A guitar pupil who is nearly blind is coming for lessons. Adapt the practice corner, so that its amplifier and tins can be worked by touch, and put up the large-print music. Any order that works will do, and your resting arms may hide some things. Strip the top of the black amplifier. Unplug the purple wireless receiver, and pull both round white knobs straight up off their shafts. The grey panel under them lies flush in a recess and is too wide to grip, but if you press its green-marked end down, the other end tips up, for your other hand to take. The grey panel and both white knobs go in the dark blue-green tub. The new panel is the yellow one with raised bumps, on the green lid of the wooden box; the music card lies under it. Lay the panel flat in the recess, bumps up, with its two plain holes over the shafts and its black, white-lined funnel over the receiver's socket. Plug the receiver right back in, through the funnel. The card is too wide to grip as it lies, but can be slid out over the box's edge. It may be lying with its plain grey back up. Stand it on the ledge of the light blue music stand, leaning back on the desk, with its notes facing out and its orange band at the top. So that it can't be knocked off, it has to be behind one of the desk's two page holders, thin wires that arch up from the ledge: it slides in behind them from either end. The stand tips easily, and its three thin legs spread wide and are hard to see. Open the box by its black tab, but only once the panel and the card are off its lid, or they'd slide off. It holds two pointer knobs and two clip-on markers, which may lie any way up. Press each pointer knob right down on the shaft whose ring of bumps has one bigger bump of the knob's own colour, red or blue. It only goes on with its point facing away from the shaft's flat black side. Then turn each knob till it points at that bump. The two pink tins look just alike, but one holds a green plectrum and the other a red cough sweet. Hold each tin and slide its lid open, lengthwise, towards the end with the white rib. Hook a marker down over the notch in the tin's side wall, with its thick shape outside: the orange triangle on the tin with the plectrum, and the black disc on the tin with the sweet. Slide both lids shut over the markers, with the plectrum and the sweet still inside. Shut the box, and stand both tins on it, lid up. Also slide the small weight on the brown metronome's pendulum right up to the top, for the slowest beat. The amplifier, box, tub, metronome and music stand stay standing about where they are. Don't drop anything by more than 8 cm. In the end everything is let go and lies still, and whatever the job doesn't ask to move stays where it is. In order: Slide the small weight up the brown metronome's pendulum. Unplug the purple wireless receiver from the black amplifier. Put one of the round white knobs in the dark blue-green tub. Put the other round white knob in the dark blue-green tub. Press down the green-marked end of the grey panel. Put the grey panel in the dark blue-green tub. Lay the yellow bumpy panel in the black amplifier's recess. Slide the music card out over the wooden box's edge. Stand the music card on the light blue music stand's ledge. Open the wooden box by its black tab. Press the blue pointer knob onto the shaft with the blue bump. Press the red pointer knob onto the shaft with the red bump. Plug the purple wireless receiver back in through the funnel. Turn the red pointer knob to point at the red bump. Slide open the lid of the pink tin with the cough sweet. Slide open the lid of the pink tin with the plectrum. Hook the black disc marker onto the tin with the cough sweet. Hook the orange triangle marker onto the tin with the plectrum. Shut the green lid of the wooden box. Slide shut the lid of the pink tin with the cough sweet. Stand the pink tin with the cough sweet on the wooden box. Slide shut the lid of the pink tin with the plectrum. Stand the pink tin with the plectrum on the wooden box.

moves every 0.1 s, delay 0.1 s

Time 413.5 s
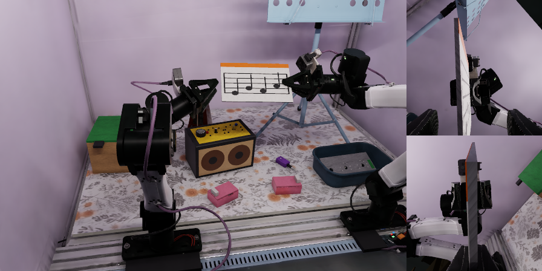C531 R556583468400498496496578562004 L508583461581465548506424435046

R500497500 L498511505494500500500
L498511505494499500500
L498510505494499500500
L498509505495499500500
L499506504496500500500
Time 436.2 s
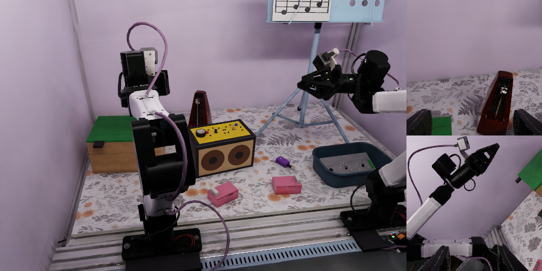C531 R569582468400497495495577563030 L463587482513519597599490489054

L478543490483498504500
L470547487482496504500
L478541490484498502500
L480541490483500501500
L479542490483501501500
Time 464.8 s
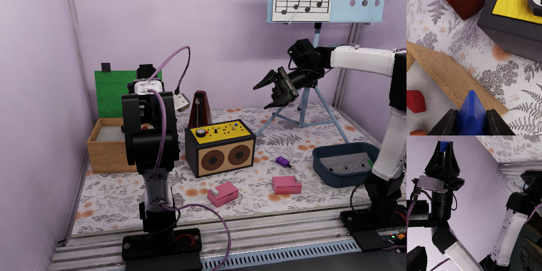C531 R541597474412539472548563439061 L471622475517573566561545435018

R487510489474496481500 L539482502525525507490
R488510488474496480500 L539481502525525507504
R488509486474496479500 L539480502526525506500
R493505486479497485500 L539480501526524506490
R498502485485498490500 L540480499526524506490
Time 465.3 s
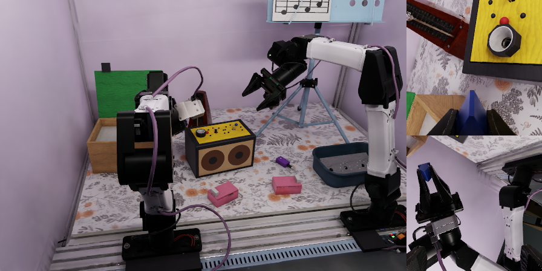C531 R535601475423549458561534429061 L483620474529560574537564433018

R503499484489499494500 L540479498527523507504
R502495488493499497500 L540479498528523507500
R500494491495499499500 L539479497528522506490
R498494492496499501500 L538478497529522506490
R498496493497499501500 L538477496529521506504
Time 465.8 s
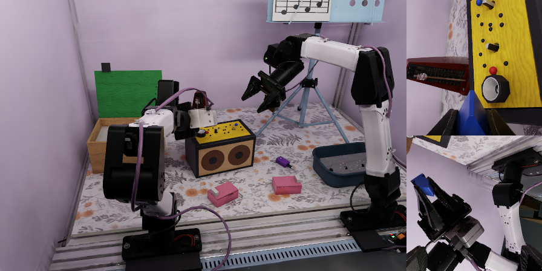C531 R535603473427551454563524426061 L496617471544546577514581443018

R498497494497499501500 L539476495530521505500
R498497496 L539476494531521505490
R499497498 L539475493531520505490
R499497499 L539474492532520504504
R499497500 L539473492532519504500
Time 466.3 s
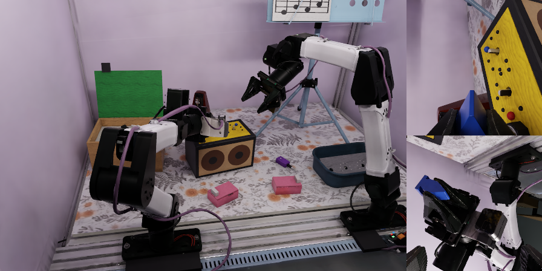C531 R535602471428550452564522426061 L508615469558531576495594466018

R499498500 L536476492531517503490
L532478492529515502490
L527479492526513501504
L518479493521510499500
L516480493518509499490
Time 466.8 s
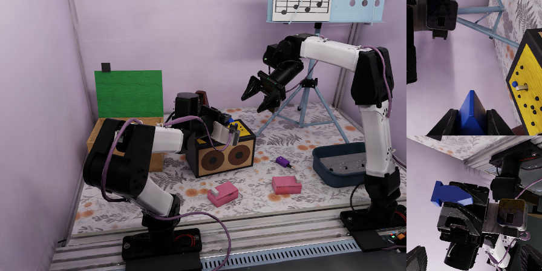C531 R535602471427549452564522426061 L519612468569517570484598491018

L514481492517508498490
L516485491515508499504
L515488490514508499500
L514487490514508499490
L514488490514508499490
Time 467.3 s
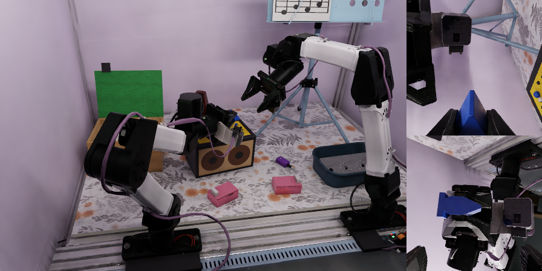C531 R535602471427549452564522426061 L523609468573510568483598504018

L512489490512507499504
L510490491510506498500
L507490492508505497490
L505492492506504497490
L505493492505504498504
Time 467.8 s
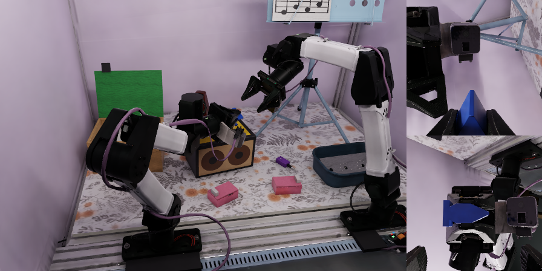C531 R535602471427549452564522426061 L525608468575506566482598512018

L504493492505504498500
L504493493505503498490
L502492495505502498490
L501493497504501498504
L500494499
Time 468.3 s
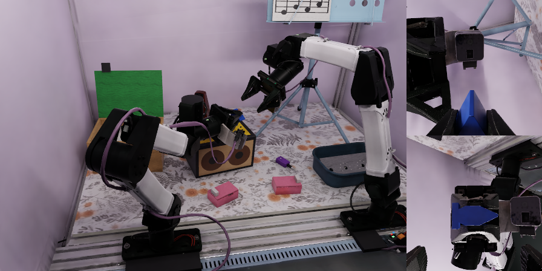C531 R535602471427549452564522426061 L526608466577503563483597515018

L499497500501500499490
hold
L499502501499499500504
L499502501
L499502501498499500490
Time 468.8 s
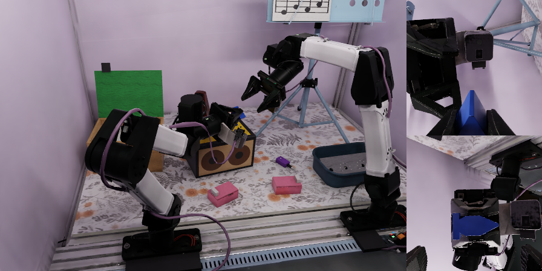C531 R535602471427549452564522426061 L527606465578501563485597518018

L499502501
L499502501499499500504
L499502502
L499503502498499501490
L499503502
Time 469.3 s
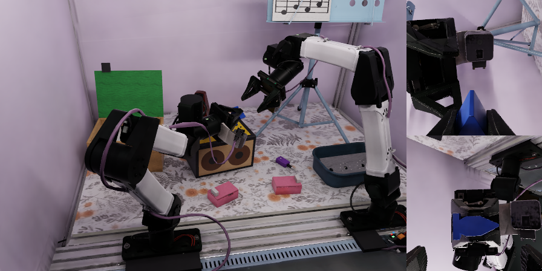C531 R535602471427549452564522426061 L527606465578500563485597518018

L499502502498499500504
L500501501
L500500501499500500490
hold
L500500500500500500504
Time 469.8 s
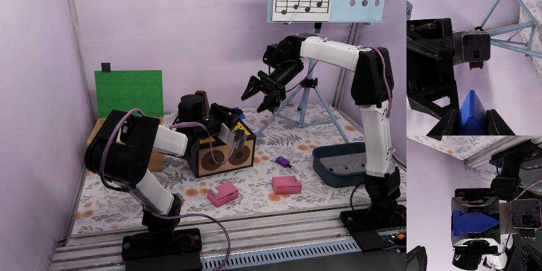C531 R535602471427549452564522426061 L526607465578502563484597517018

hold
L500498501501500500490
L500498500
R495504497 L500498500501500500504
R489507493 L500498500
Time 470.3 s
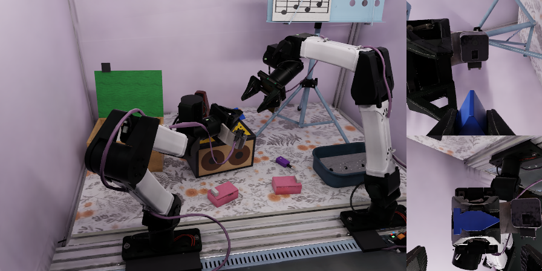C531 R535602471427549452564522426061 L526607465578502563484597517018

R490507492 L500498501501500500490
R488509490 L500498501
R490506491 L500498500501500500504
R491505492 L501498500
R494502493503501501500 L500498500501500500490
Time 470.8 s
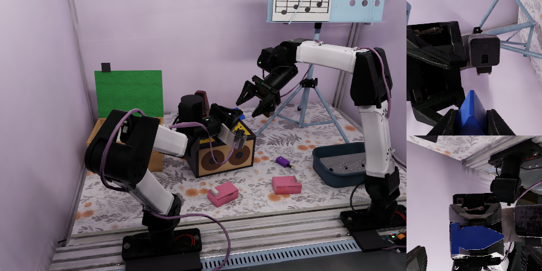C531 R530605469428548450565520426061 L526607465578502563484597517018

R495499493503501501500 L500498501
R496498494504502501500 L500498501500500500504
R495500493503501501500 L500498500
R495502492503501500500 L500498500500500500490
R494502493503501500500 L500498501
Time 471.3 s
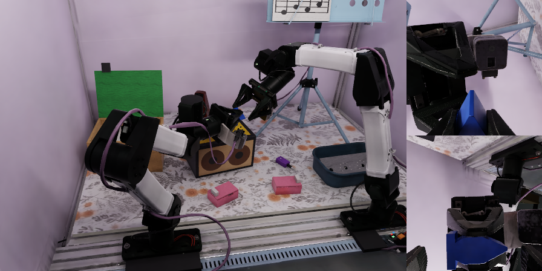C531 R528606467428548450564520426061 L526607465578502563484597517018

R497501495503501500500 L500498500500500500504
R499499496503501501500 L500498500
R502497497503501501500 L500498500500500500490
R502497497503501500500 L500499500
R503497497 L500499500501500500504
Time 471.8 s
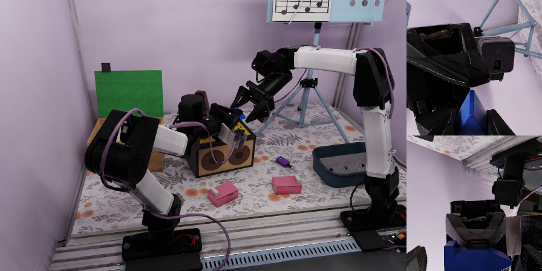C531 R526607466427548451564520426061 L526607465578502563484597517018

R503497497
R502497497 L500500500500500500490
R501499498
L500500500500500500504
R500503500
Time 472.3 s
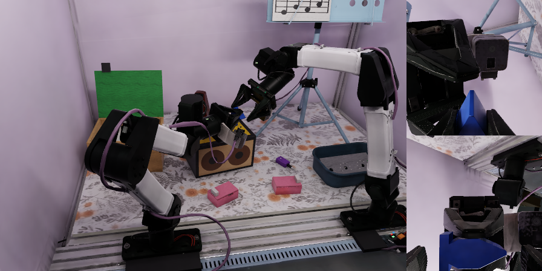C531 R527606465427549452563523426061 L526607465578502563484597517018

R500503501 L500500500500500500490
hold
hold
R498502500
R497503499
R497503499
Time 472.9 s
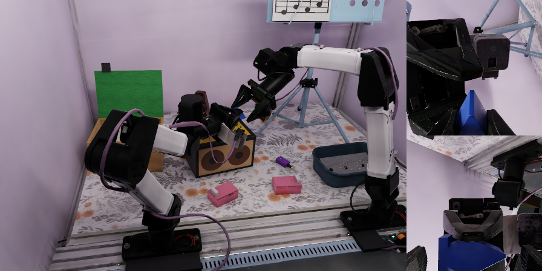C531 R527606465427549453563523426061 L526607465578502563484597517018

R498503499
R499502500500500500473
R499502500500500500473
R499501500500500500483
R500501500499500500494
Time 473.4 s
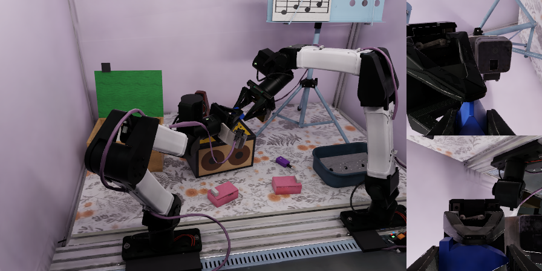C531 R526607465427549452563523426041 L527607465578502562484597517018

R500501500499500500494
R500501500499500500494
R500501500499500500504
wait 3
L500499500501500500516
L500499500501500499516
L500499500501500500514
hold
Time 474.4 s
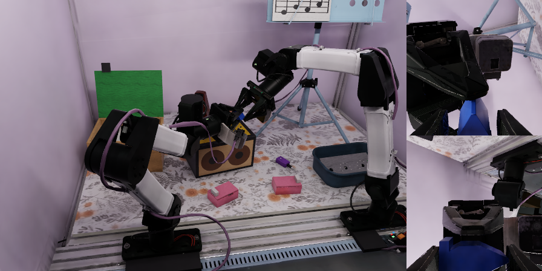C531 R526607465427549452563522426041 L527607465578502563484597517032

hold
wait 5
L489501491
L477501481
L478503481
R500504506508500495500 L475507482493499498517
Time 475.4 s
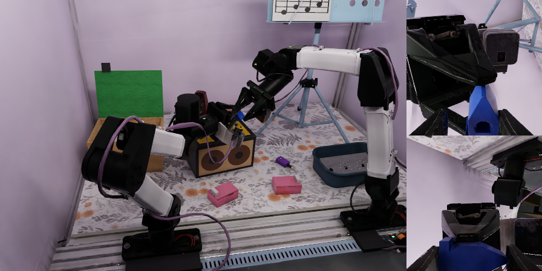C531 R526606464427548451564522426041 L523604463577499564485597519033

R500508512515500490500 L477510485486500496517
R500510517521499486500 L475519491475498494511
R500511518524497485500 L477523495469496492500
R503514517525496483500 L482521497466497490500
R505516517525496482500 L483517500465496489500
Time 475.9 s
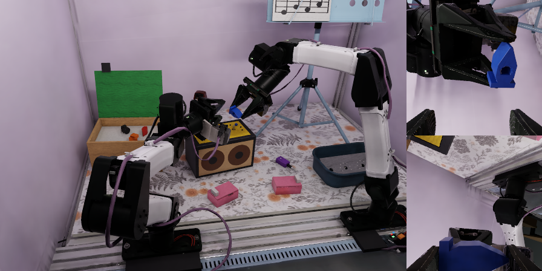C531 R525607469432561460566528430041 L512600459572499570490599512049

R506516517526495482500 L481512501466494487500
R507515518526495482500 L481511500467494487500
R507513519526494481500 L482512499467494486500
R507513520526494481500 L482512499467493485500
R507513521526493481500 L483512499468493484500
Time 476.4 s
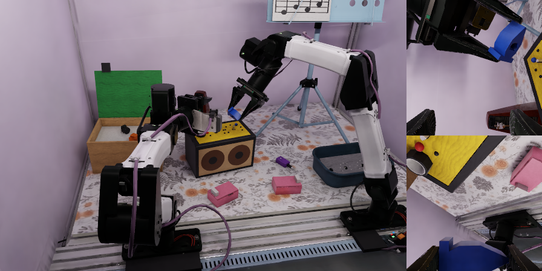C531 R524611474446581476575533443041 L503599461564511576503599483049

R509513521526493480500 L483513499468492484500
R509512521526493480500 L483514500468491484500
R509510522527492480500 L484515500469491483500
R509510522526492480500 L484514499469490483500
R509508523526492480500 L484514499470490483500
